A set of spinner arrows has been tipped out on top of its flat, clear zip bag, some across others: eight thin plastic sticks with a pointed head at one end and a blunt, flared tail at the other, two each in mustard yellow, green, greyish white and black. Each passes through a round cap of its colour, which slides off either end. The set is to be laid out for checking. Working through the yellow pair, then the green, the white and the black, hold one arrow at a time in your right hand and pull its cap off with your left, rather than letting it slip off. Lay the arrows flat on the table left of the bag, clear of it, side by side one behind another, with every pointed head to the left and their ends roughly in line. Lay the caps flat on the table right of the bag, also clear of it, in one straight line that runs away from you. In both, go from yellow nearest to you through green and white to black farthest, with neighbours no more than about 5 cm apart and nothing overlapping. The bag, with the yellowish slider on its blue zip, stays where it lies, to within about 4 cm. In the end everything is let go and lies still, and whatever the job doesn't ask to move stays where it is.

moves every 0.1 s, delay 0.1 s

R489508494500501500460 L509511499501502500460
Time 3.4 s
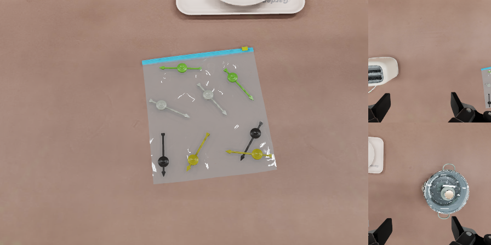C570 R637591381503600503599497510088e632550263 L383593388499600503600501494089e370551273

R479517488500503500460 L518522497502504500460
R470524482500504501460 L526531496502506500460
R464527477500505501461 L531535493503508500466
R463526471501505501476 L532535489504508499480
R465524469502505501486 L530532487504508499491
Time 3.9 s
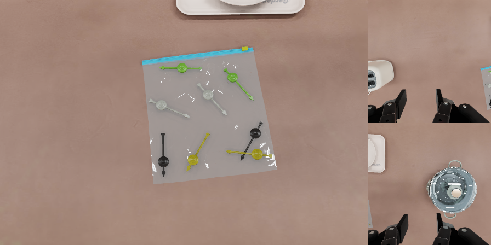C570 R627600378503600501600497506033e630550260 L391604389499600503599501488041e371551271

R465524468502505501500 L529531485504508499500
R465525468502506502500 L530531485505508499500
R466525469502506502500 L530531486505509499500
R466526470502506502500 L530532486505509498500
R465526470502506502500 L530532486504509498500
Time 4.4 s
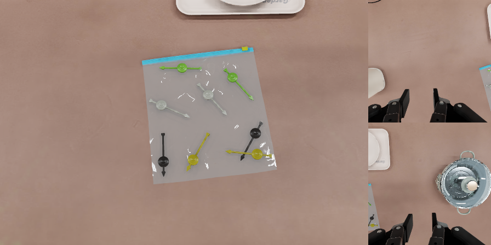C570 R614610371503600501600497501033e629549252 L402617387500600507598502479040e372550267

R466525471502506502500 L529531487504508498500
R466525471502506502500 L530531488504508498500
R466525471502506502500 L531531488504509497500
R467524471502506503500 L531530488504509497500
R466524471502506503500 L531530488504509497500
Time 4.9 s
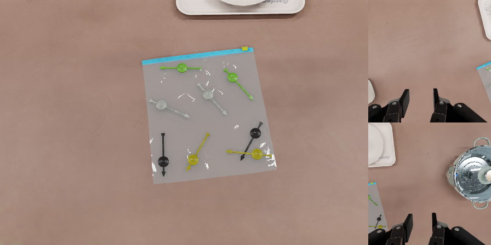C570 R601620363503600500600497495033e627548247 L413631384501600510595502470040e374550265

R466524471502506502500 L531530488504508497500
R467523472502506502500 L531530489504508497500
R467523472502506502500 L532531490504508497500
R467524472502506502500 L533532491503509497500
R469523473502506502500 L532532492503509497500
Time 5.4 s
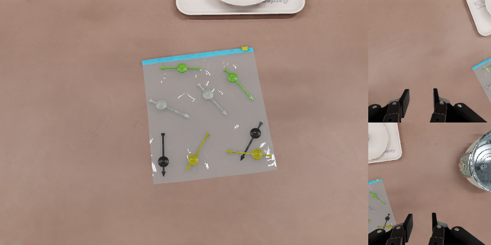C570 R587630356502600500599498489033e626548244 L423643381503599513592502462040e375550265

R468523473502506502500 L533533494503509497500
R468523473502506502500 L534535496503509497500
R469522474502506502500 L533534496503508497500
R468522474502506502500 L534535496503508497500
R468522474502506502500 L533535496503509498500
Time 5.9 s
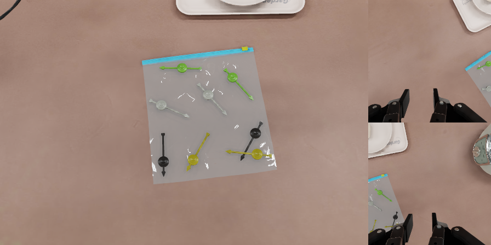C570 R574641348502600500599498483033e625548242 L435656378507599515589501454040e377551269

R469522475502506502500 L532534497503509498500
R468523476501506502500 L532535497503509498500
R467525476501506502500 L531535498503509499500
R467525478501506502500 L531535498503509499500
R465527479500506502500 L531535499504509499500
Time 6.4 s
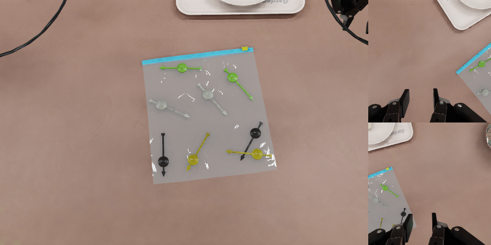C570 R562649340502600501597499477033e623548242 L446669376511598516584499446040e380553275

R463528480500506502500 L532535499504509499500
R463528481499506502500 L531534498504508499500
R463529481499506502500 L531533498503507499500
R463529481499506502500 L530531498503507498500
R464528482500506502500 L529528499503506498500
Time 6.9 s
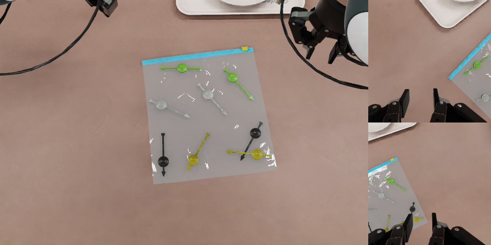C570 R549659332501600500596499471033e620549246 L456682374515597517577500437040e384557283

R464529482500505501500 L526524500503505498500
R465529482500505500500 L523520501503504499500
R467528483501505500500 L521517502502503499500
R465529484501505500500 L516510504
R464528484501505500500 L512504506
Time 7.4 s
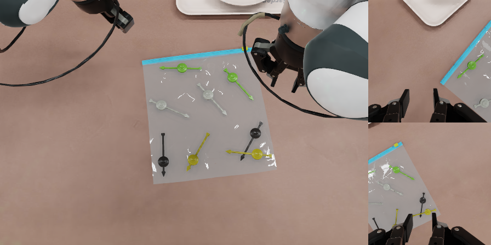C570 R536670324500600500594500465033e617550253 L462691371517597517573499432040e387560288

R464528485501505500500 L509500507
R462527485500505500500 L508498507
R461527486500504500500 L506498506
R460527486500504500500 L504499504
R459527486500505501500 L501501502
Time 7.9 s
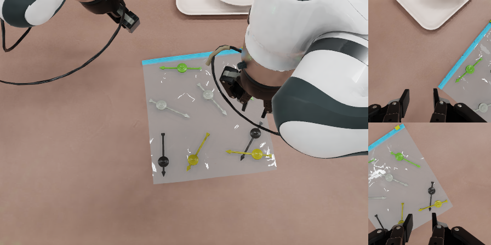C570 R524680317501600500592499460033e611553262 L465691373518597518573500432040e388561290

R458528485500505501500
R460527485500505501500
R462526487500504501500
R466523490500504501500
R471519493500503500500
